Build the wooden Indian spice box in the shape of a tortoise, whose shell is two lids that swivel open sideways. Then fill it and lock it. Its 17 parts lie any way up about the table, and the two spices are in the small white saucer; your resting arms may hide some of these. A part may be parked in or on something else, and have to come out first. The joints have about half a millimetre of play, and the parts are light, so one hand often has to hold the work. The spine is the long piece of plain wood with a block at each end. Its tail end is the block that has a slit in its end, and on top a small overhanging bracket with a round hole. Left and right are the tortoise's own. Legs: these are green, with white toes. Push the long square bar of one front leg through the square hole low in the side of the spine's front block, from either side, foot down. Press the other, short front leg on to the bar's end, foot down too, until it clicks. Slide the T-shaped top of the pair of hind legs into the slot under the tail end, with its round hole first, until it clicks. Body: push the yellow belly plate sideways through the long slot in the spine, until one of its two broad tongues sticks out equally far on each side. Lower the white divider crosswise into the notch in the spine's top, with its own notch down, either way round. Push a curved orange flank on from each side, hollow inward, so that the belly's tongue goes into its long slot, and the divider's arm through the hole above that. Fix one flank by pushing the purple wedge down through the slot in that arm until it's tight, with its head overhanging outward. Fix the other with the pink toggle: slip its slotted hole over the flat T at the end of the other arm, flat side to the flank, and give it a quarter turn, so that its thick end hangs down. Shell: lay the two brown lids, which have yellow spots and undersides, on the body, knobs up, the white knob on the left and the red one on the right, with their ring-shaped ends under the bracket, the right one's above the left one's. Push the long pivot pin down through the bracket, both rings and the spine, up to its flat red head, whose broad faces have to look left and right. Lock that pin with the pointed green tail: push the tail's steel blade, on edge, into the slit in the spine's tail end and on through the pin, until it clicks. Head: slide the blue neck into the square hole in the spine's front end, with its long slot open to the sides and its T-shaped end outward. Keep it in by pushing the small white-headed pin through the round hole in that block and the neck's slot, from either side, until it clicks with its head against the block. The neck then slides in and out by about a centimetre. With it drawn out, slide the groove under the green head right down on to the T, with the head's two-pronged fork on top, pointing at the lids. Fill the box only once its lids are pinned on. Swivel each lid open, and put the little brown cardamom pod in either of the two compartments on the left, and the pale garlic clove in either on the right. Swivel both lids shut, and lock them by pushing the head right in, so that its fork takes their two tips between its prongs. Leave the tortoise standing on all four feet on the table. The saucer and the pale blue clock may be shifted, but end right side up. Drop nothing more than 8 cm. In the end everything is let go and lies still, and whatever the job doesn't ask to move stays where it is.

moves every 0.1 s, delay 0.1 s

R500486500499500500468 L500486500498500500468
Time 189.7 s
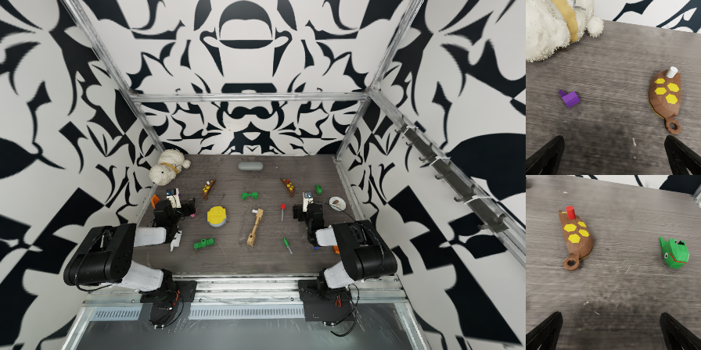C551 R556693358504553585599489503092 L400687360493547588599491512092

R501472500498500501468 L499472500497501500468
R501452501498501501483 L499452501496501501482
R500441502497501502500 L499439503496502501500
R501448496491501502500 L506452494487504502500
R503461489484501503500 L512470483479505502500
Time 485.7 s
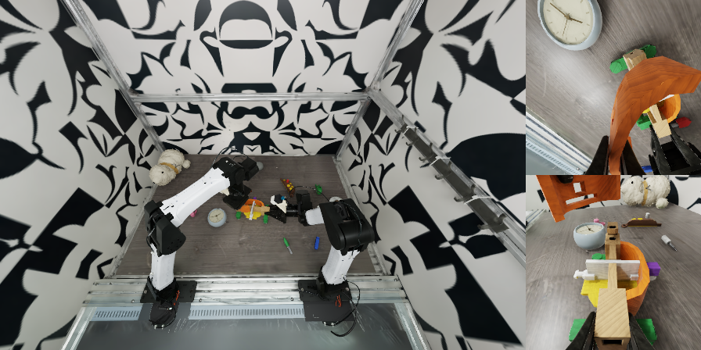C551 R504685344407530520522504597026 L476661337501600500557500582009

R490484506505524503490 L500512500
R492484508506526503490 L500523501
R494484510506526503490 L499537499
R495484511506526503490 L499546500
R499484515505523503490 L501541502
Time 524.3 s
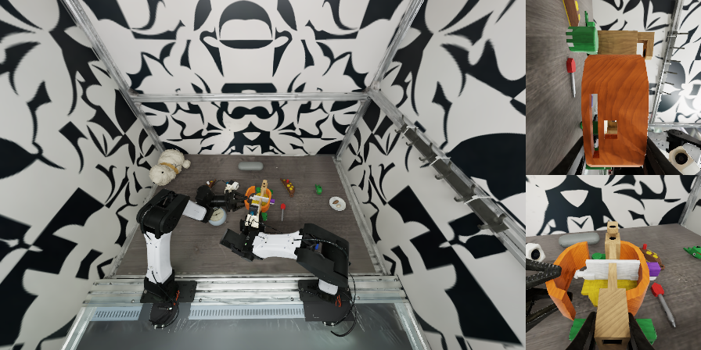C551 R496670337522527594597500477026 L483672351600500501500400501047

hold
hold
hold
L502500499
L505500499500499500490
L507500498
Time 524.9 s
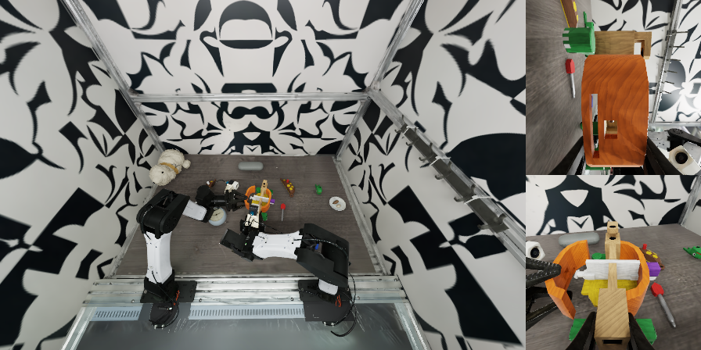C551 R496670337522527594597500478026 L483672351600500501500400500047

L509500497500498500490
L506500500
L502500502500497500490
L500501502499497500490
L499501502499497500490
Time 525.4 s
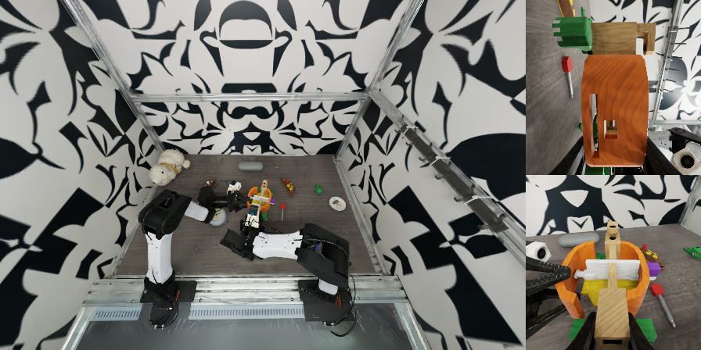C551 R496670337522527594597500478026 L485671350600500500500400499047

L499501502
hold
hold
hold
hold
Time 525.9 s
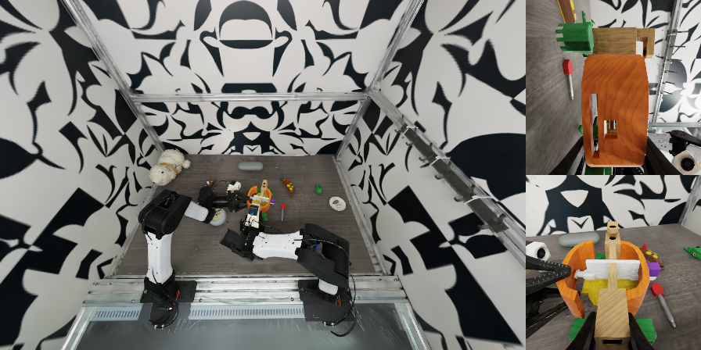C551 R496670337522527594597500478026 L485672350600500502500400499047

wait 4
L500498499
L500497500
L502497499
L503497499
L504497499
L505497499
L505497500
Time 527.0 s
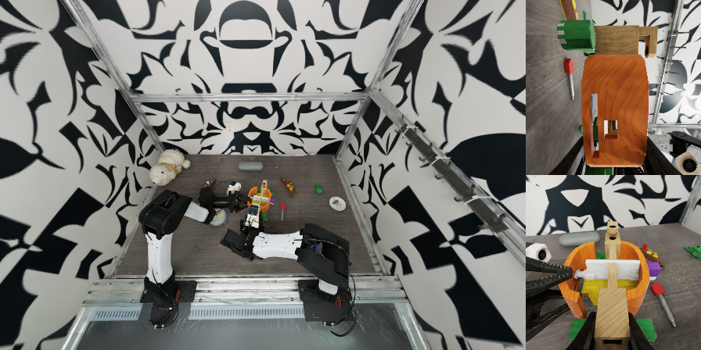C551 R496670337521528594597500478026 L486672350600500503500400500047

L505497500
L504497500
L503497500
L503497500
L503497500
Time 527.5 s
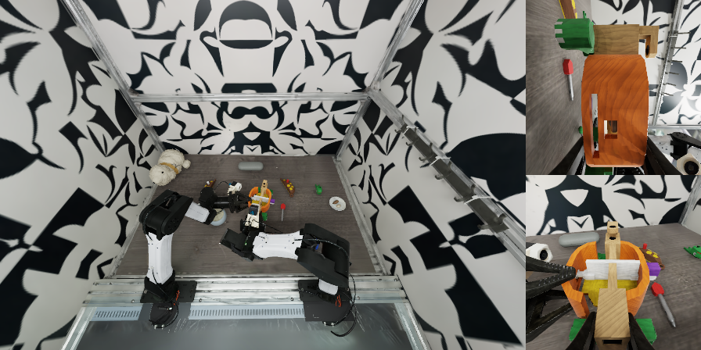C551 R496670337522528594597500478026 L487672350600500503500400500047

L503497500
L502497500
L502497499
L502497499
L502497499
L501497500
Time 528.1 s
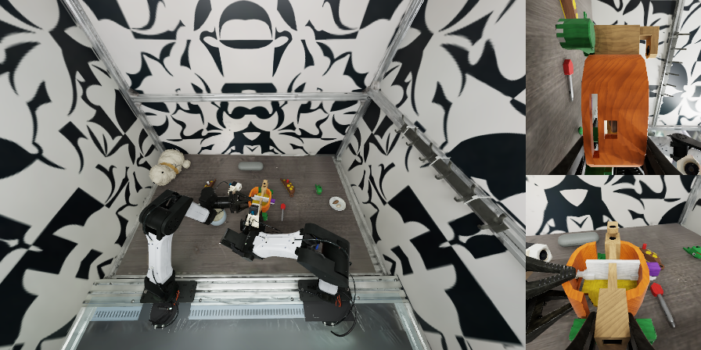C551 R496670337522528594597500477026 L487672350600501504501400501047

L501497500
L501497500
L500497500
L500498500
L500498500
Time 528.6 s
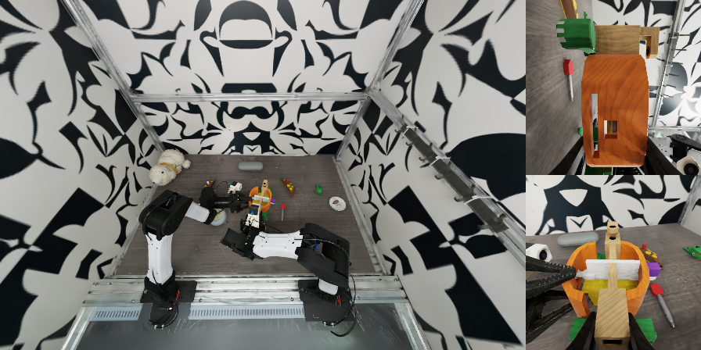C551 R496670337522528594597500477026 L487672350600501504501400501047

L500498500
hold
L498500501
L497501501
L497501501
L497501502
L498501502
L498501502
L498501502
L498501502
L498501502
L498502502
L498501502
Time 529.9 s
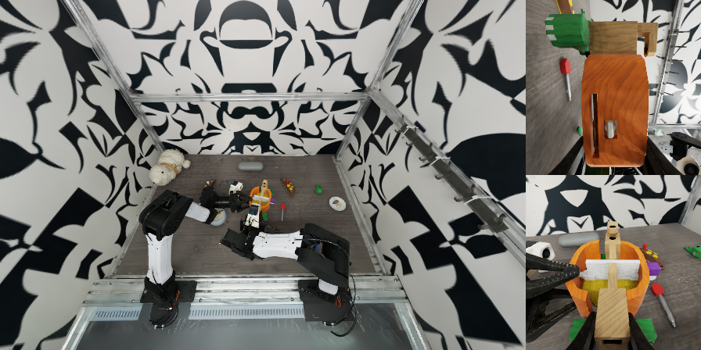C551 R496670337522528594597500477026 L488671350600500502500400500047

L499501502
L499501502
L500501502
L500501502
L500501502
L500501501
hold
L501502500
L501502500499499501490
L501502500
L501502500
L503502500
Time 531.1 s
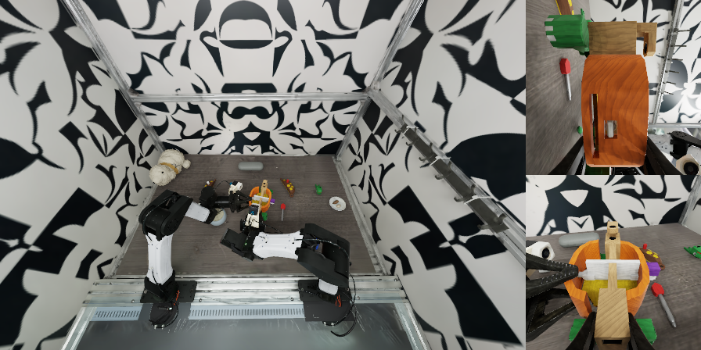C551 R496670337522528594597500477026 L488671350600500502500400499047

L504502499
L505502499
L506502499
L506502499
L507502499
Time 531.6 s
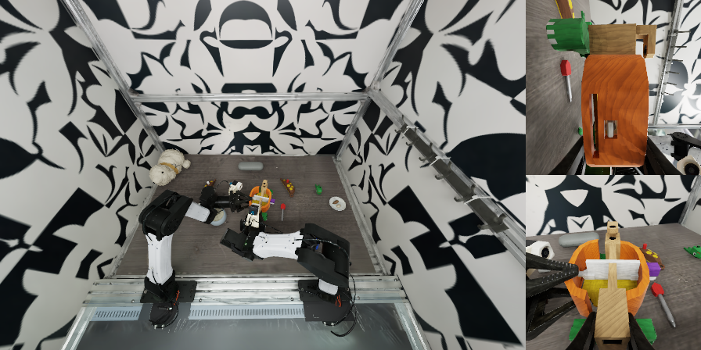C551 R496670337522528594597500477026 L488671350600500503500400499047

L507501499
L506501498
L505501499
L504501499
L504501499
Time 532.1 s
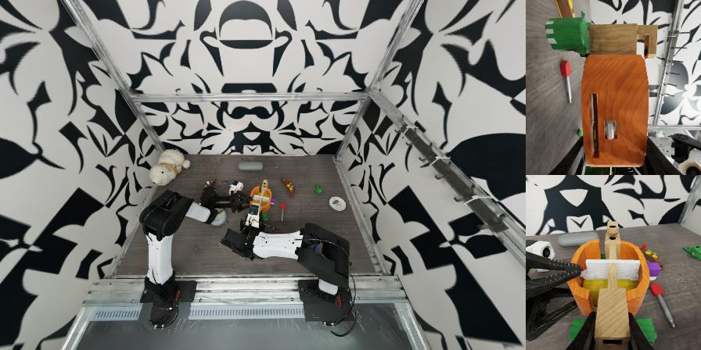C551 R496670337522528594597500477026 L489671350600501503501400499047

L504501499
L503501499
L502501499
hold
hold
hold
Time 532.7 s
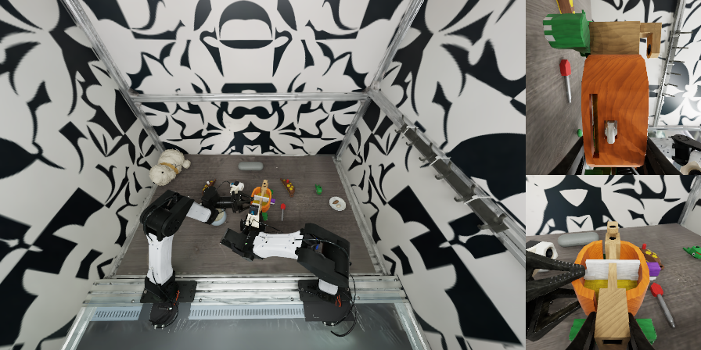C551 R496670337522528594597500477026 L490672350600501503501400500047

hold
L502500499
L505500499
L505500499
L503500499
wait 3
L498500500
L496500501
L496500501
L497500500
L498500499
L498500499
L498500499500500500521
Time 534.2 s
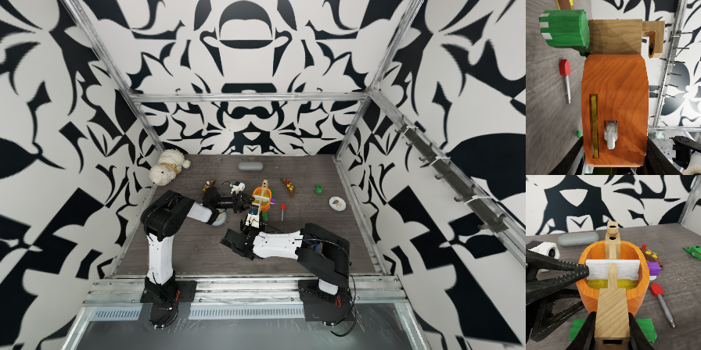C551 R496670337522528594597500477026 L491672350600501503501400500047

L498500499500500500521
L498500499500500500519
L498500499
L498500499
hold
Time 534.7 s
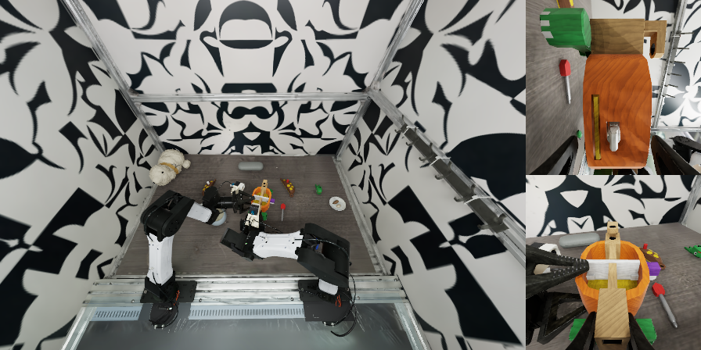C551 R496670337521527594597501477026 L491672350600501503501400500066

L488500498
L477500498
L469499498
L467496497
L480495494503503499500
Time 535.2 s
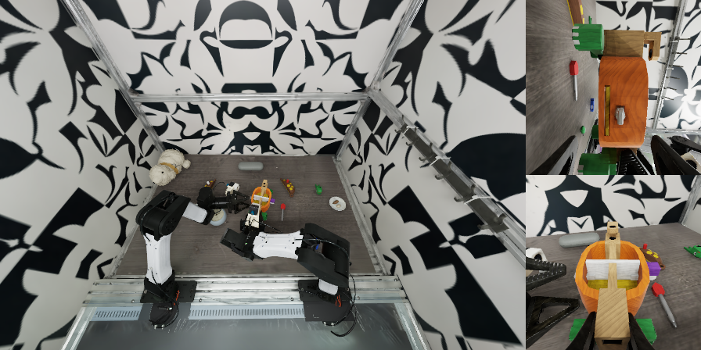C551 R496670337522528594597501477026 L481673351600502507502400502066

L492495493502503499500
R503506509500501499490 L501495493502504499500
R505513517 L502496494501503499500
R508522527 L503497495
R510531534 L503497496
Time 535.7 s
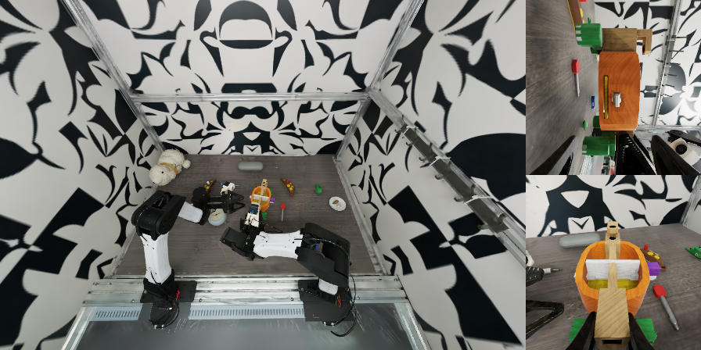C551 R496670339522527594597501477026 L478672350600501506501400500066

R506532533 L502498497
R501524532 L501499498
R498514530501497503490
R497509527502497504490
R499508524501498503490
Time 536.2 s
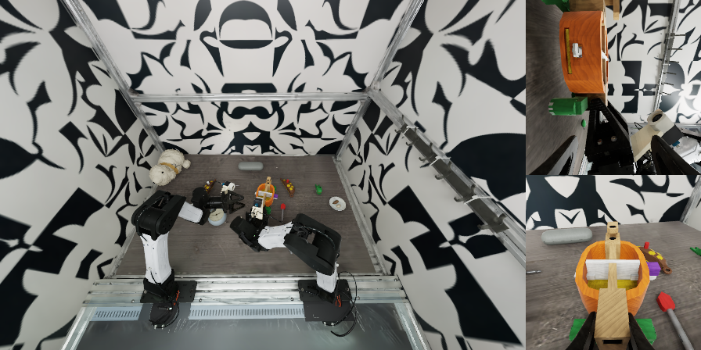C551 R501679352525527593597498475026 L479672350600501504501400500066

R498508516501497502490
R497510511500497502490
R497512509500497503490
R498514509500498503490
R499514508
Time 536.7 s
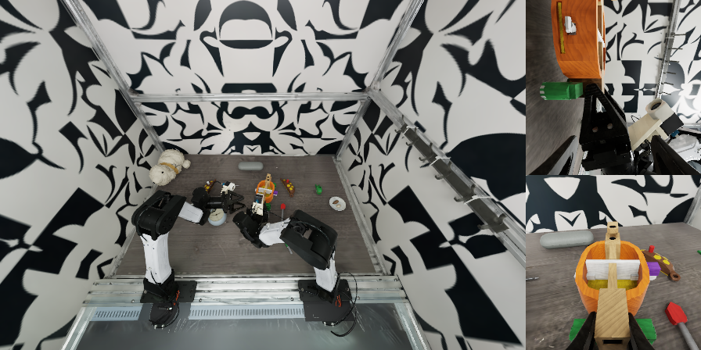C551 R501681355524527593597498476026 L479672349600501504501400500066

R499513506
R498512504500498503490
R498513504500498503490
R499514503
R500513503
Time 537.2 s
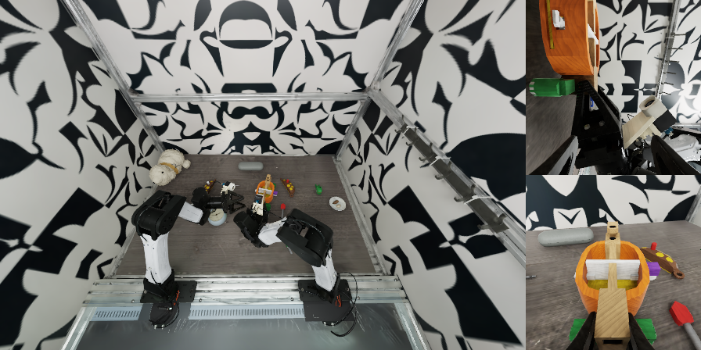C551 R501683356524527593597498476026 L479672349600501504501400500066

R500510503
R500508503
R499507503
R500507503
R500507503
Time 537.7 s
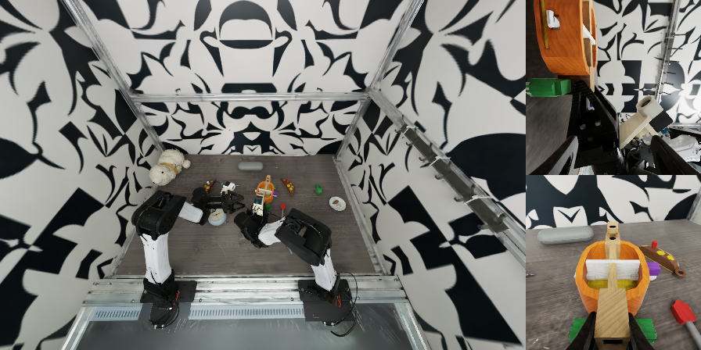C551 R501685356523527593597498476026 L479672349600501504501400500066

R500507503
R499504502
R498501501500499501521
R498500500500499500521
R499501500500500500518
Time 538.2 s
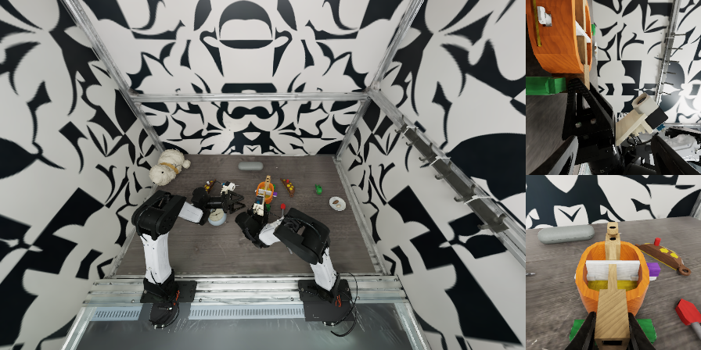C551 R501686357522527594597501477036 L479672349600501504501400500066

R501503499
R502504498498500497500
R502504498498500497500
R501504498498500497500
R501504499
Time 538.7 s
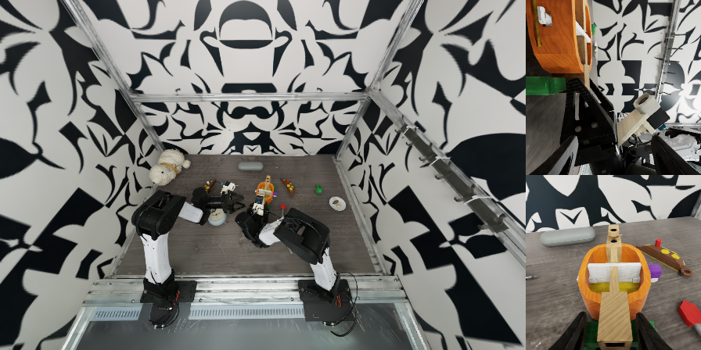C551 R500686357522527594597501477045 L479672349600501504501400500066

R501503499
hold
hold
R495497486 L493497509500497501500
R491493473500499501500 L485494519499493503500
